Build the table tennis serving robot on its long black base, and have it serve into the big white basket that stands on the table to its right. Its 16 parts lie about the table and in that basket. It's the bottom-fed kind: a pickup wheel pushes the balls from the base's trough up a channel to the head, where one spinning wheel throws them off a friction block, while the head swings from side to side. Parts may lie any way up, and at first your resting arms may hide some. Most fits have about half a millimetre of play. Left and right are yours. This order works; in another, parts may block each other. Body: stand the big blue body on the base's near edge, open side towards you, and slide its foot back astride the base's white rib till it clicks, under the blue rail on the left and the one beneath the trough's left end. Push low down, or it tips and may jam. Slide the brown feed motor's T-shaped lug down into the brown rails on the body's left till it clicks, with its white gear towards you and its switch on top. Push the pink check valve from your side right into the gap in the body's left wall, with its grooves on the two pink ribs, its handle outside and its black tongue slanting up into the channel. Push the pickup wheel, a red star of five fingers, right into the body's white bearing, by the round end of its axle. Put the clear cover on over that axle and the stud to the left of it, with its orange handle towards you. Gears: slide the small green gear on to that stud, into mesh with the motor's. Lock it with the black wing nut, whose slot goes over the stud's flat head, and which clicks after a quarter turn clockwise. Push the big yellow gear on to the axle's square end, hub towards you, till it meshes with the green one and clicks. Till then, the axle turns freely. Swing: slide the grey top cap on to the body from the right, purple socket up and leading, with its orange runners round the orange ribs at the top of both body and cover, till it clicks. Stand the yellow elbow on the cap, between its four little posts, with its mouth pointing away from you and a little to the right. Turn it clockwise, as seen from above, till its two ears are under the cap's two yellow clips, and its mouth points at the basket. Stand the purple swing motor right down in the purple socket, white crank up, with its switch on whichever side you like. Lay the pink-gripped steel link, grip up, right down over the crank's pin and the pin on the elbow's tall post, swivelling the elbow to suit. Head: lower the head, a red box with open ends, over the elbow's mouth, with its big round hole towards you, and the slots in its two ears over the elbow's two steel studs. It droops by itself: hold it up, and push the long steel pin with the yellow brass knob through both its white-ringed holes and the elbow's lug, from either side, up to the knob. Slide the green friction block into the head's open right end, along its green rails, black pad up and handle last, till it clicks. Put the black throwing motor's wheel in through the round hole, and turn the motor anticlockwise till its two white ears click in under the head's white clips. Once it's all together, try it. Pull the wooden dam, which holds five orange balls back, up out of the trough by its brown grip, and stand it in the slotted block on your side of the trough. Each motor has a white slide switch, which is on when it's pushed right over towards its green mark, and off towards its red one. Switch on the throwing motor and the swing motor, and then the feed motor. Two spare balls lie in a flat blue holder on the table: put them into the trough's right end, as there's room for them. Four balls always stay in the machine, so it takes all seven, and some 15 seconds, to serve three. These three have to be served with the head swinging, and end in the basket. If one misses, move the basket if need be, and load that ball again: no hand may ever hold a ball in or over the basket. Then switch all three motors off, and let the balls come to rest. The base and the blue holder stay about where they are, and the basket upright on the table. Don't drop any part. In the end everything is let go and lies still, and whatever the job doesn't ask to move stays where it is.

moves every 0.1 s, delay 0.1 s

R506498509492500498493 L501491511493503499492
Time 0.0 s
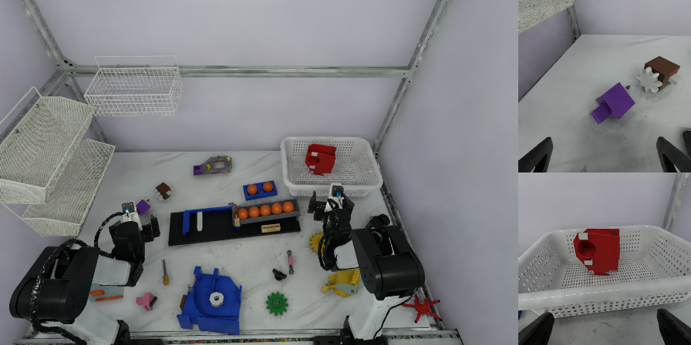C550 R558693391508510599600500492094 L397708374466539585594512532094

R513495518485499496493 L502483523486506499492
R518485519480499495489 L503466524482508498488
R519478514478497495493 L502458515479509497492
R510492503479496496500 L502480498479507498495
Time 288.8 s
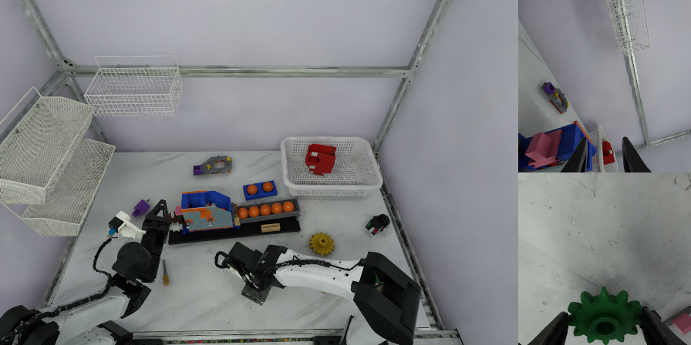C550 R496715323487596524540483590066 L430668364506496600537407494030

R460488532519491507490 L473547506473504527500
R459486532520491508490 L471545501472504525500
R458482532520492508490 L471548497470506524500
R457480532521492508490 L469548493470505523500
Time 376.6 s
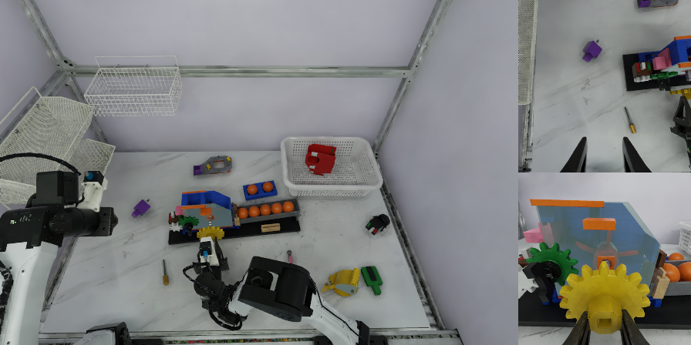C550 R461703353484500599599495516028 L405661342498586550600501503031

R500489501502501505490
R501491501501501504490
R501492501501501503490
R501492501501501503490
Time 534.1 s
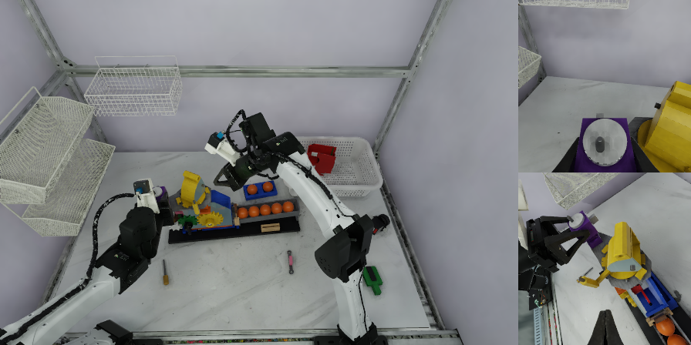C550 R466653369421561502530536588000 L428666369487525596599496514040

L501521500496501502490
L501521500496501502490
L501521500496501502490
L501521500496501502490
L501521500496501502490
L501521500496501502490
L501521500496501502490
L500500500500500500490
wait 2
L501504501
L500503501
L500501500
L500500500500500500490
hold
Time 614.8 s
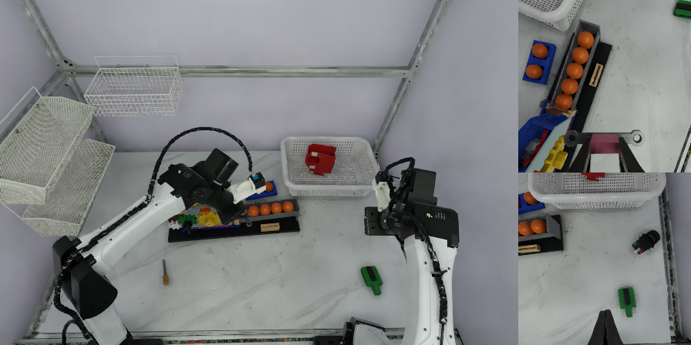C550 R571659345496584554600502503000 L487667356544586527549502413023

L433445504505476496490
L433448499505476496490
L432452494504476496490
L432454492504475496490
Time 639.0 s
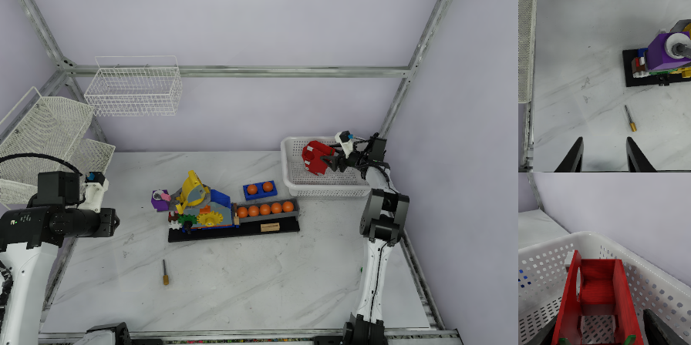C550 R562695442421522556558498582066 L405661341497587550600502502038

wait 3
R500500500498500501500
R500500500496500503500
R500500500495500504500
R500500501494500505500
R499500501493500506500
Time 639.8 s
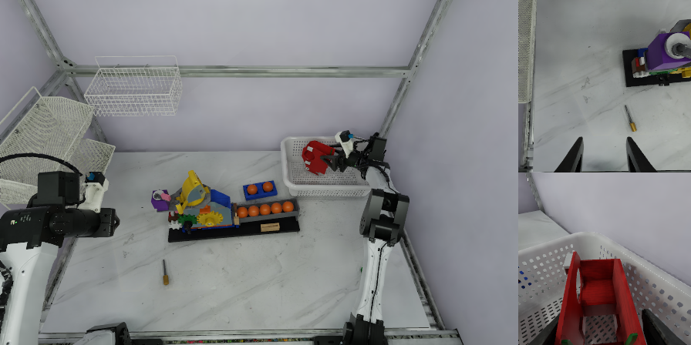C550 R562695443421522556558501581066 L405661341497587550600502502038

R499501500492500507500
R498502499491499507500
R498502499491499507500
R498501499493498506500
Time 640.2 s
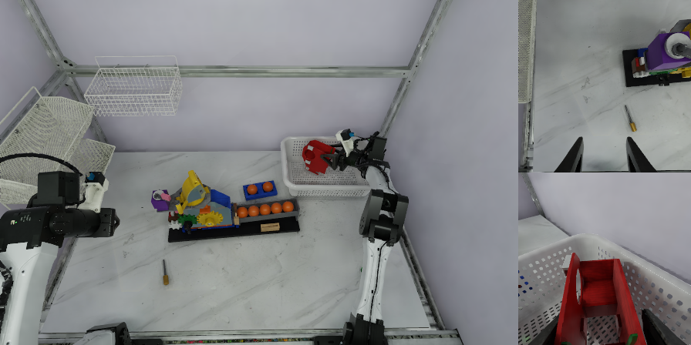C550 R562695444420522556559506581066 L405661341497587550600502502038

R498502497495498505500
R498501497496498504500
R498501497497498503500
R498501497497498503500
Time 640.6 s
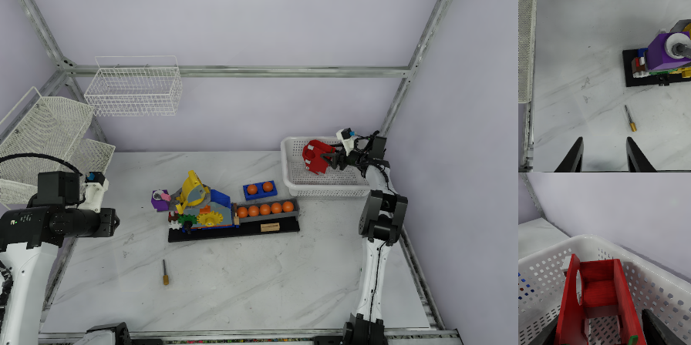C550 R562695444420522556559510580066 L405661341497587550600502502038

R498501497497498503500
R498501497498498502500
R498501497498499502500
R498500498498499502500
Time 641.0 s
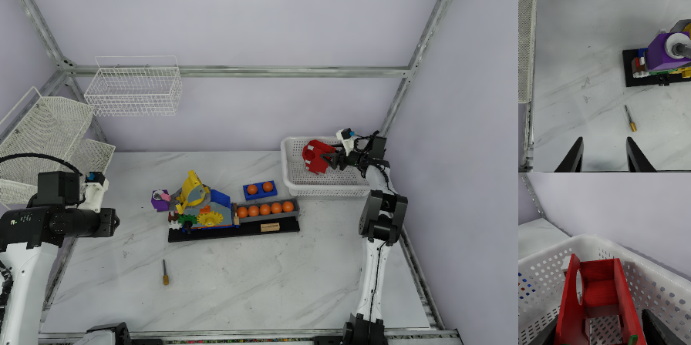C550 R562695444420522555559511580066 L405661341497587550600502502038

R499501498498499502500
R499501498498499502500
R498501498498498502500
R498500498498498502500
R499500498498499502500
R499500497
R498501497498498502460
R498501497498498502460
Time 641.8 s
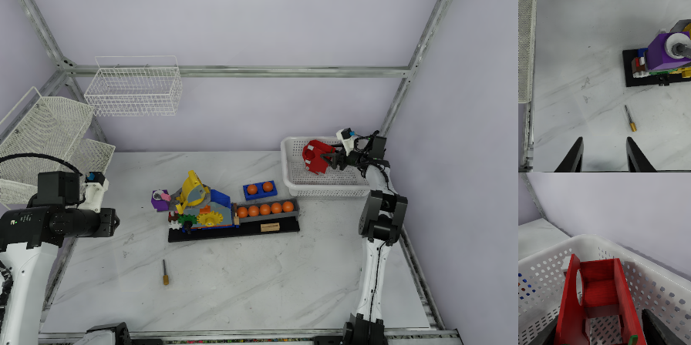C550 R562695444420522555558511580056 L405661341497587550600502502038

R499501498498499502460
R499501498498499502460
R499501498499499502460
R499501498
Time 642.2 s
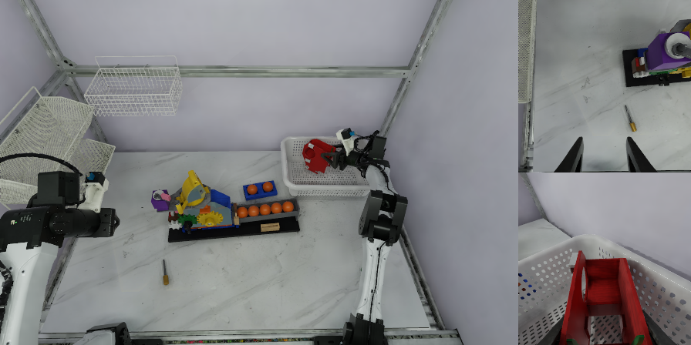C550 R562695444420522555558511580056 L405661341497587550600502502038

R499501498
R499501498
R499501498
R499501497
R499501497
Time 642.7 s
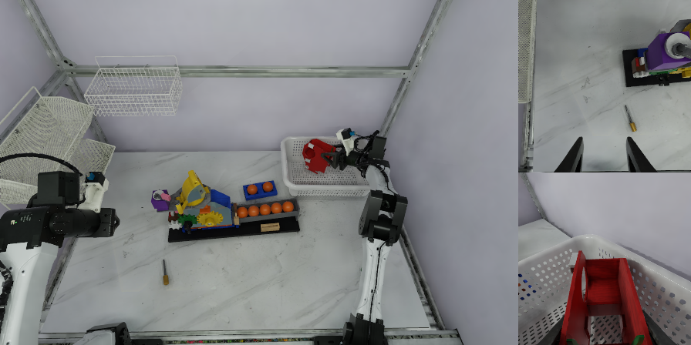C550 R562695444420522555558512580056 L405661341497587550600502502038

R499501497
R499501498
R499501498
R499501498
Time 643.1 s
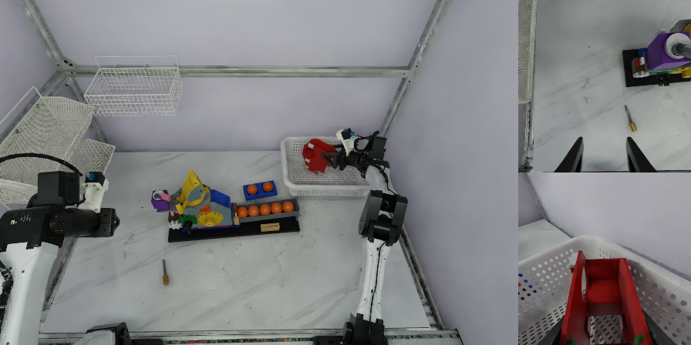C550 R562695444419521555558511581056 L405661341497587550600502502038

R499501498
R499501498
R499501498
R499487497 L509495512504501494500
R499474497 L518490524507502489500
R499467497 L521487528509502488500
R496454496500500502490 L523482531511502486508
R494442496502501502490 L526476531512503485508
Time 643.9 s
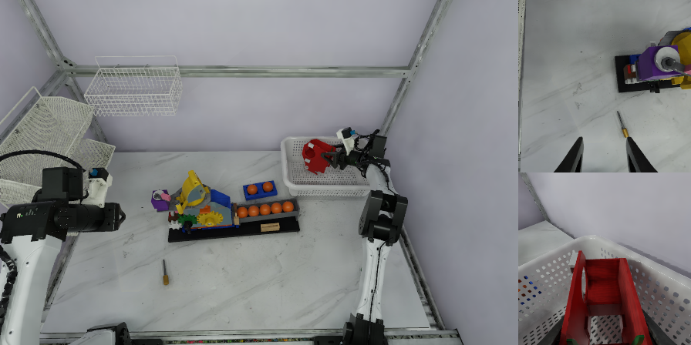C550 R562694443419522554558517580056 L409661347506585552600493501041

R491432494502501502490 L528472532513503484500
R487420489503502503490 L530470533513504483500
R489427491505502502490 L523475523511503487500
R487428488505503502490 L523474522511504487500
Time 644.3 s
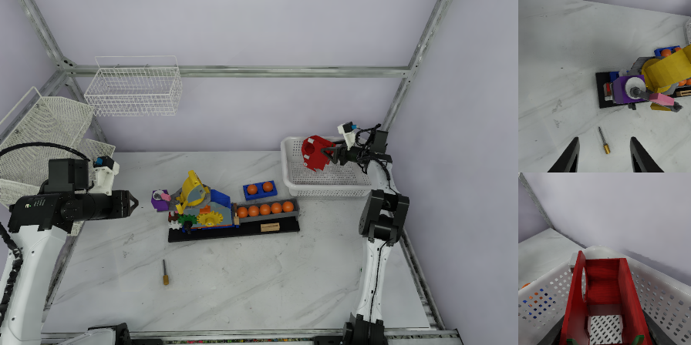C550 R560686442419522554558524578056 L416657354517580558598480498045

R488432489506504503490 L525473523511504486500
R486436483503504504490 L530470526511506484508
R484432481504505505490 L532468528511507483508
R484428479506505505490 L532466526512507483500
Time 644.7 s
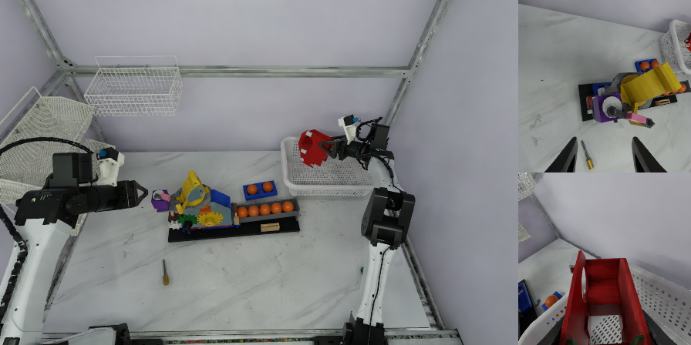C550 R555675437418520554558532575056 L422654360529573562595469494050

R484427476507505505490 L533464524511508483500
R485429474508506505490 L534463521511508483500
R486433472507506505490 L534462521511509483500
R490444480508505503490 L526469514509507487500
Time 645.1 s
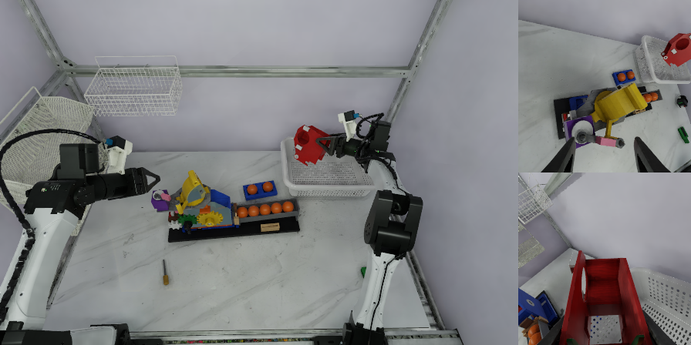C550 R550664428419516556557540571056 L430648367542564564588455486052

R490446479509505504490 L526469513509508487507
R490450475508505505490 L527467512509509486507
R488451467506505506490 L531464513509510485500
R491450476509504503490 L526468510508508488500
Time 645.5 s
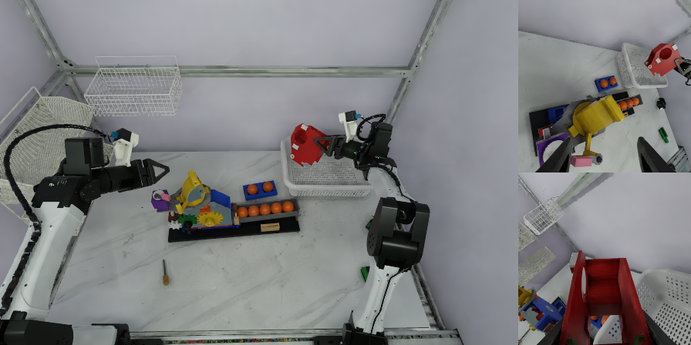C550 R546657420419512558556547568056 L437644371553556563582446479058

R490447474511504504490 L526468508508509487505
R490450471510505505490 L528467507508510487505
R487457463507505506490 L531464508508512485500
R490458473508505504490 L526468506507510488500
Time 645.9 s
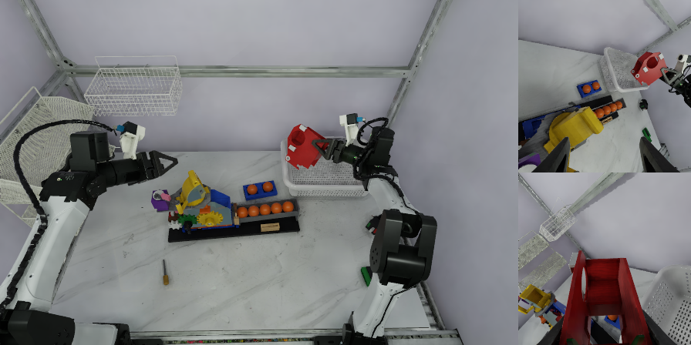C550 R542651410419508559553553566056 L443639374563548561573438473063

R487455474510504506490 L525468504507511488500
R484458474509505508490 L527467502507512488500
R479463468506505510490 L531464502507514487500
R485462477508505508490 L525469500507511489500
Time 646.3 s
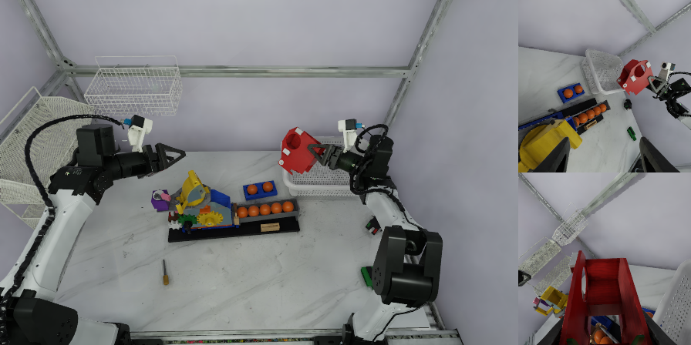C550 R535648399419503559549561563056 L451634376574538555562430465063

R482456481509505510490 L525469498507512489505
R479456484509505513490 L526468496506514488505
R473460482507505515490 L529469496506515488500
R471456478507503518490 L531469495505518487500
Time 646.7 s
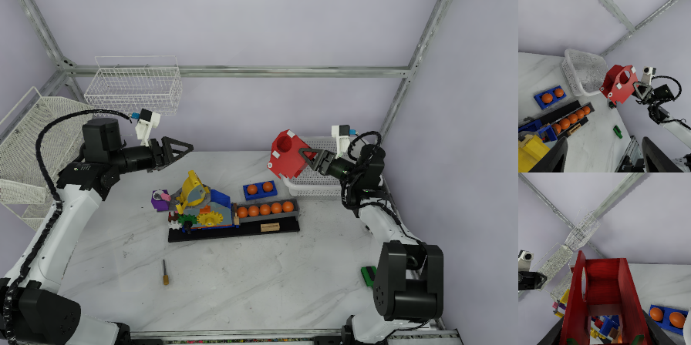C550 R528645393419498559542567561056 L456629377582531549553426459067

R474450477508504520490 L532467492505519487500
R482449481509505518490 L528467491505517488500
R484447477509504520490 L529467487505519488500
R485447474508503523490 L531468484505521488500
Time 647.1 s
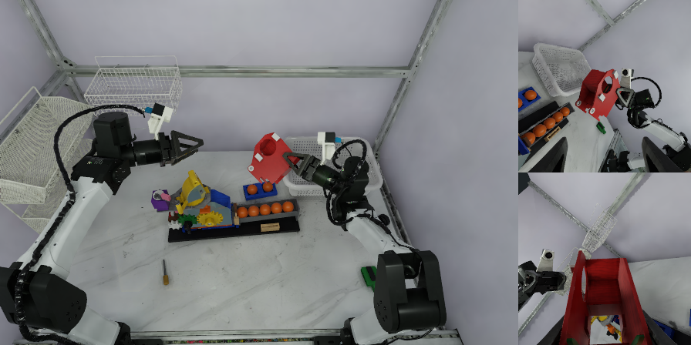C550 R516641386418487556528577558056 L465625376592520535536420452067

R490452478508504520490 L526472486505518490500
R493452477508503519490 L531476487505516492500
R499451479509504519490 L533478488505514494500
R500453478509504518490 L535478489505513494500
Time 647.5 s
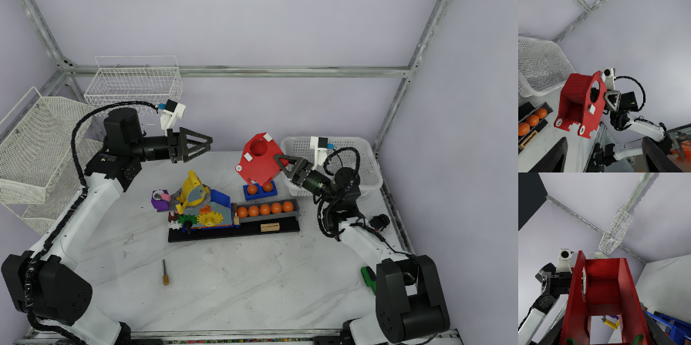C550 R510638380419479555515583554056 L473621374597513522523418448067

R500455480510503517490 L530481491504511495500
R503457481510503516490 L518484494504507496500
R505458482510504515490 L509485496504504497500
R506460483509504514490 L504486496504502498500
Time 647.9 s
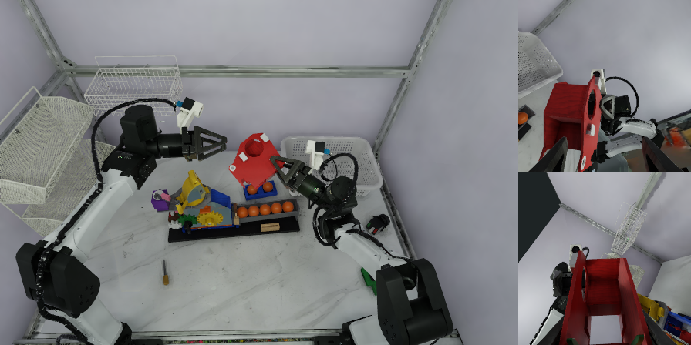C550 R507635375420471553504585552056 L481620372599509513515417446067

R507460483510504513490 L503486496504502498500
R508461485510505512490 L503487495504502499500
R508463486510505511490 L503488496504502499500
R508464486510505511490 L503489496504502499500
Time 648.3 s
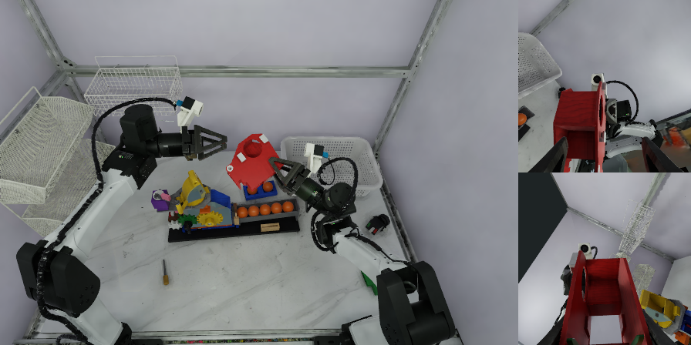C550 R505632371422466552496587550056 L481618372599508513514418445067

R508464486510505511490 L503491496503502499500
R509466489510505510490 L503491496503502499500
R510467491511506508490 L503491496503502499500
R512468493511506507490 L503491496503502499500
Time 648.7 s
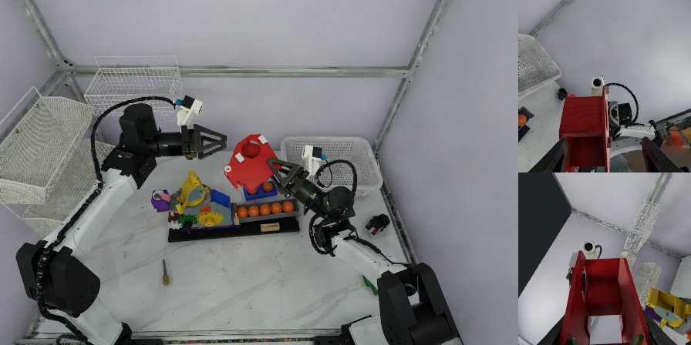C550 R504631370422464551492587549056 L481618372599508513514418445067

R512470493511506507490 L503491496503502499500
R511470493511506506490 L503491496503502499500
R511471494511507506490 L503492497503502499500
R511471494511507506490 L503495498
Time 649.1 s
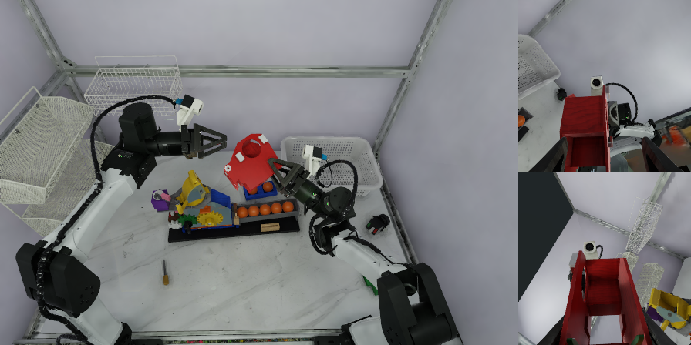C550 R504631370422463551491587549056 L481617372599508512513419443067

R511471494511507506490 L502498499
R511471494511507506490
R511471494511506506490
R511471494511506506490
R511472494510506505490
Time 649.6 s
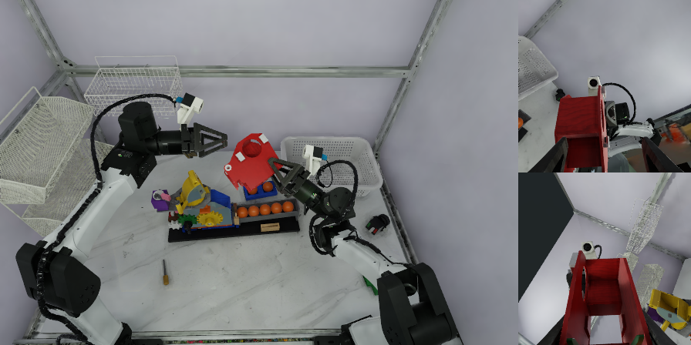C550 R504630370423462551491586550056 L482616371599507511512419442067

R510473494510506505490
R510473494510506505490
R510473494510506505490
R510473494510506505490
R510473494510506505490
R509474495510506505490
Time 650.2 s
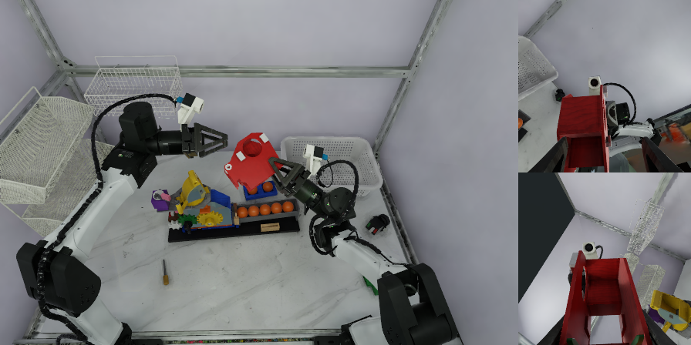C550 R505629369424460551490585551056 L482616371599507511512419442067

R507480496508505504490
R504488499505503502490
R502494500503502501490
R501495501
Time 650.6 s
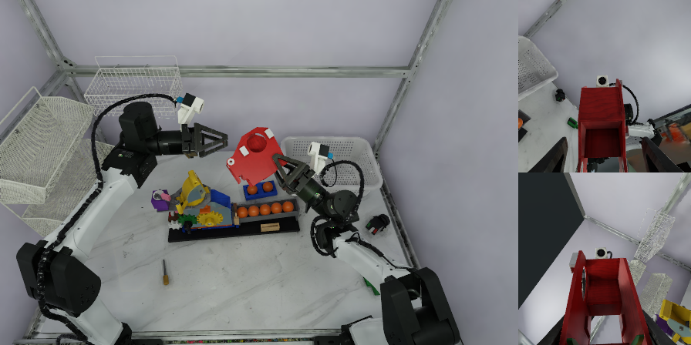C550 R507625368427455551489582556056 L482616371599507511512419442067

R501496501
R501496501
R501496501
R501497501
R501497501
R501497501
R501497501
R501497501
R501497501
R501497501
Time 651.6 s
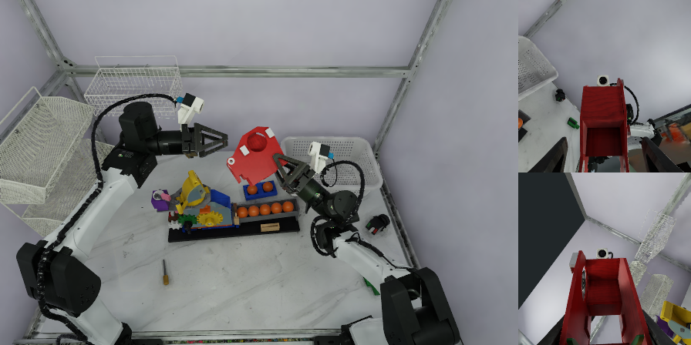C550 R507624368427455552489582557056 L482616371599507511512419442067

R500498501
R500498501
R500498501
R500498500
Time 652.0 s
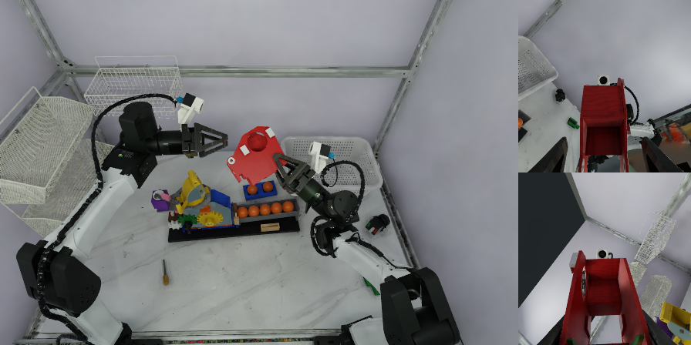C550 R507624368428454552490581557056 L482616371599507511512419442067

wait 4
L509501501
L517502502500499500500
L518502503
L515501504
L512498506501497499500
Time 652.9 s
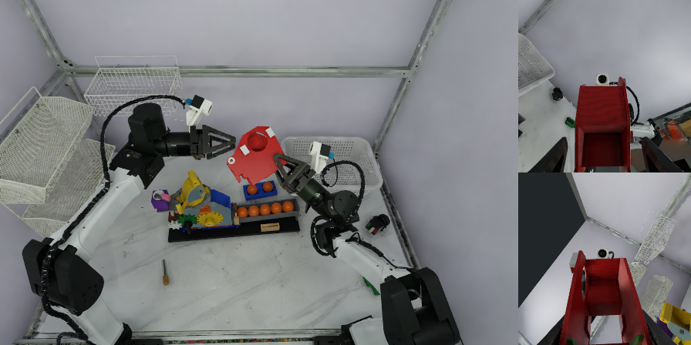C550 R507624368428454552490581557056 L487617370599507509511419443067

L507497506501497499500
L508497505
L507497505
L508497505
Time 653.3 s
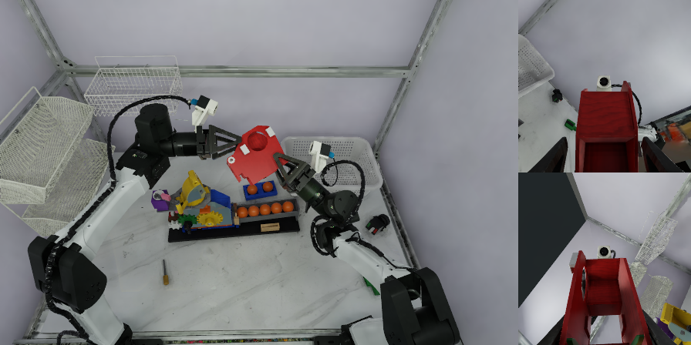C550 R507623368428454551489581558056 L490617371599507510511419443067

L509498504
L508498504
L508498504
L506498504
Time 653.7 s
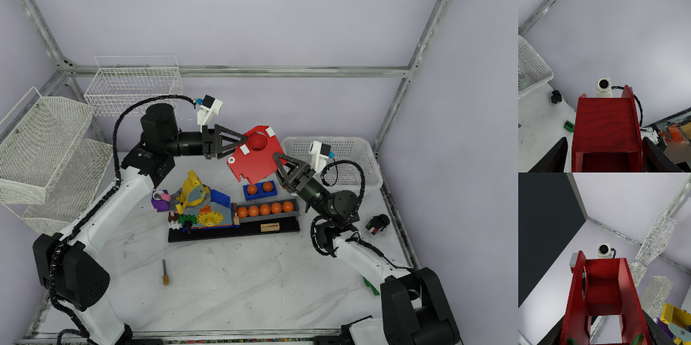C550 R507623368428454551489581558056 L494617372599507509511419443067

L504498504
L501498504
L501498503
L500498502
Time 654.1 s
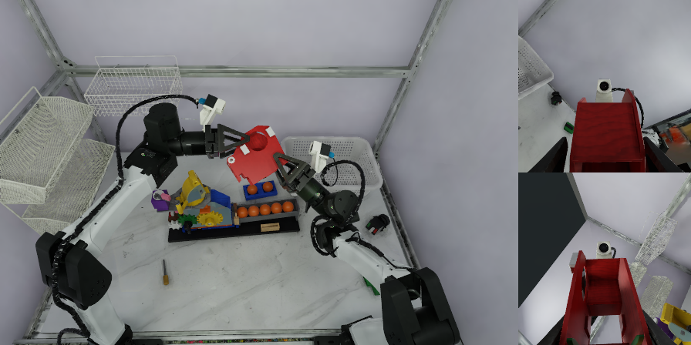C550 R507623368428454551489581558056 L494617372599507510512419443067

L500498502
L500498502
L500498502
L500498502
L500498502
L499498502
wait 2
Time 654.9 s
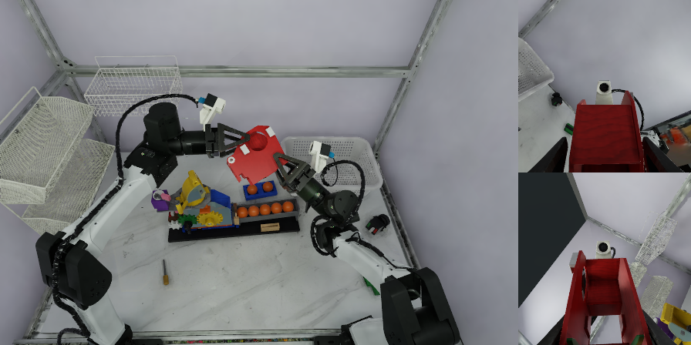C550 R507623368428454551489581558056 L495617372599507511512419442067

hold
L500500501500499500460
L500500501500500500460
L500501501500500500460
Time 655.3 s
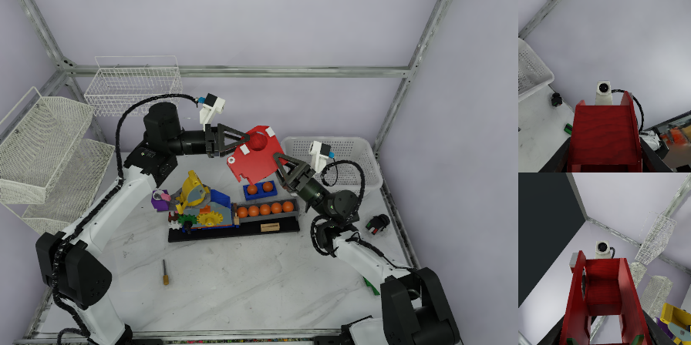C550 R507623368428454552490581558056 L495617372599507511512419442056

L500501501500500500460
L500501501500500500460
hold
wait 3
R500500500500500500514
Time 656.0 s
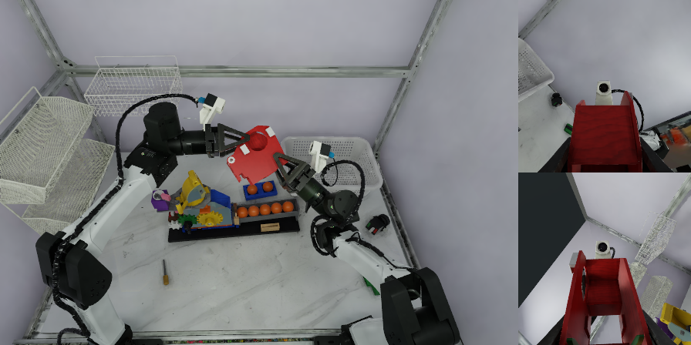C550 R507623368428454552490581558056 L495617372599507511512419442056

R500500500500500500512
R500500500500500500511
L499498499
R499502500 L499497498
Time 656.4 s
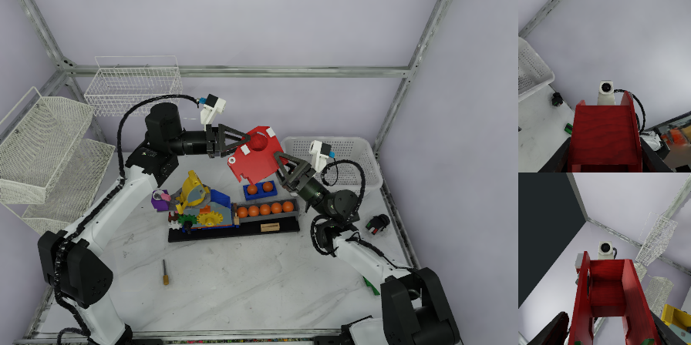C550 R507623368428454552490581558067 L495618373599507511512419443056

R499502500 L499497498
R499502500 L499497498
R499502500 L499497498
L499497498
L499497498
L499497498
L499498498
L499498498
L499498498
L499498498
L499498498
L499498498
L499498498
L499498498
R505505497 L499498498
R510508494500500498500 L499498498
R516511490 L500498498
R519513487 L499498498
R518512488 L499498499
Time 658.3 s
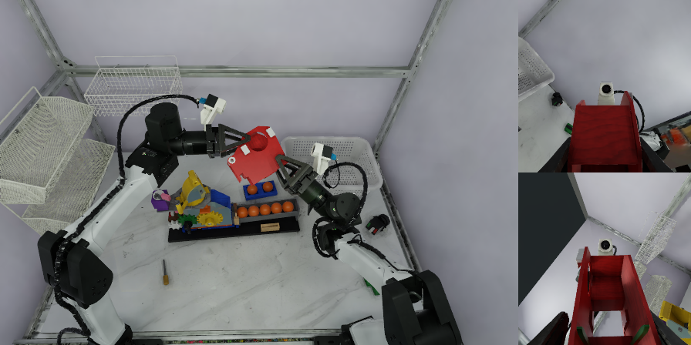C550 R510625366427454551491580559067 L495618373599507511512419443056

R514511489 L499498499
R512510491
R511509492
R511508493
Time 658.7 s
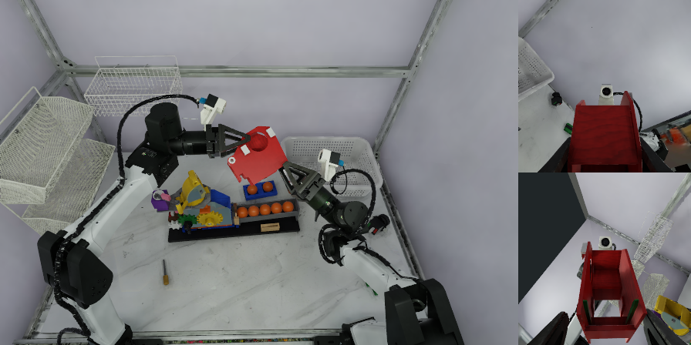C550 R513627363427454551491580559067 L495617373599507510512419443056

R510508493
R510508494
R509509495497499501500
R507510497496499501500
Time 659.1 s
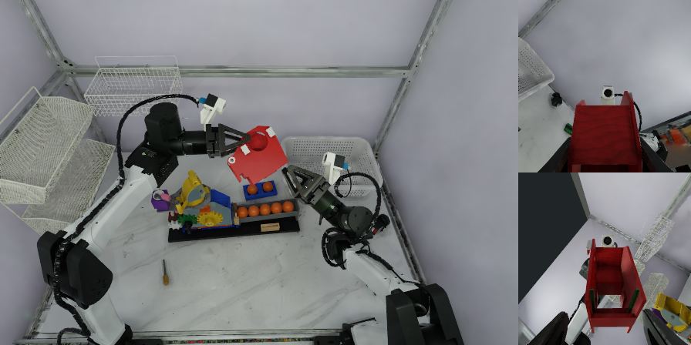C550 R515627361427453550490579560067 L495617373599507511512419443056

R505509499496499501500
R504508500496500500500
R504508501496500500500
R504509502496500500500
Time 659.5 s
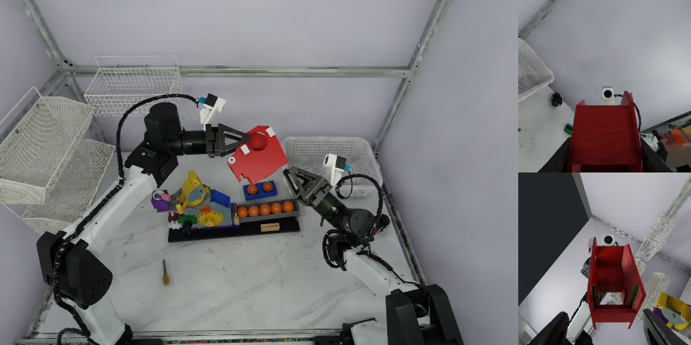C550 R516627360427452549489579561067 L495617373599507511512419442056

R504510502496500500500
R504510503496500500500
R503510503495501500500
R503511504495501500500
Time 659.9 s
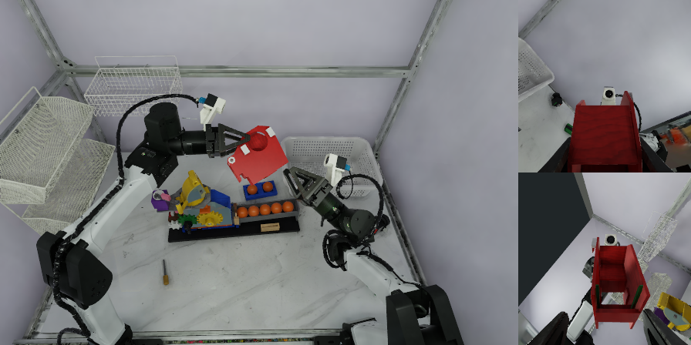C550 R516626360427451548489578561067 L495617373599507511512419442056

R503512504494501499500
R504512505494501499500
R504512505494501499500
R504512505494501499500
R503512505494501499500
R503512505494501499500 L493500506507497503490
R503513505494501499500 L485499512513495506490
R503513505494501499500 L479497515518493509490
R503513505494501499500 L474495519522491510490
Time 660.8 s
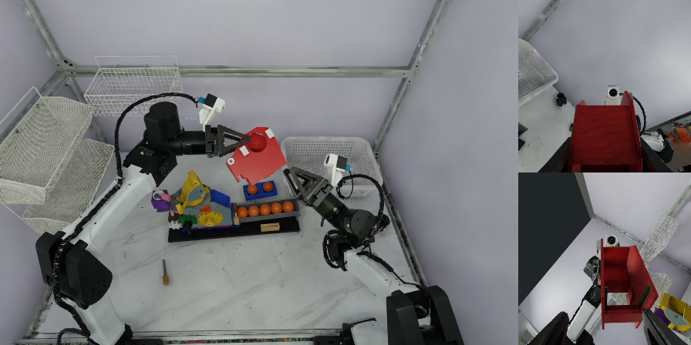C550 R516626360427451548489578562067 L493617373599509513515423438056

R503513505494501499500 L473500519522492512490
R503512505494501499500 L474506517521493514490
R503511505495501500500 L473508515521494516490
R502507504496500500500 L473510514520495516490
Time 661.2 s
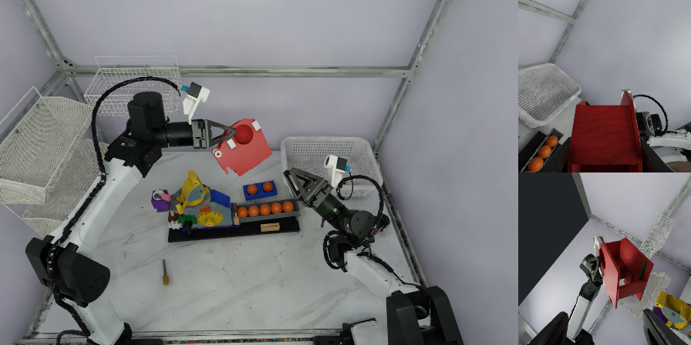C550 R516628360427453550490580560067 L483614378595516526530445422056

R502505503 L473514514519495517490
R502504502 L473517513518496518490
R501504502 L472518511518497519490
R501504502 L471517510518498519490
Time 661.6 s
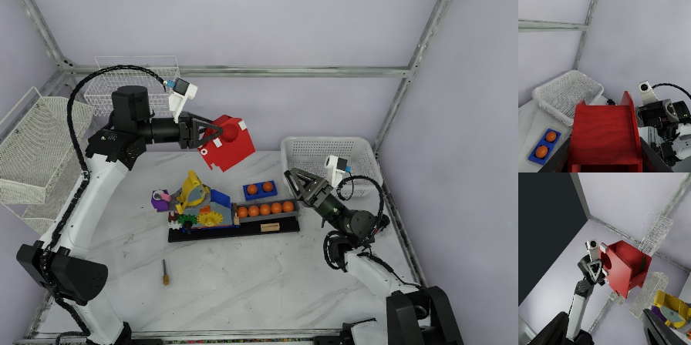C550 R517628360427453550490580559067 L474614380591524535541468415056

R501504502 L471520508517500520490
R501504502 L472523507515501520490
R500504502 L482522507509501515490
R501504502 L491530508504501511490
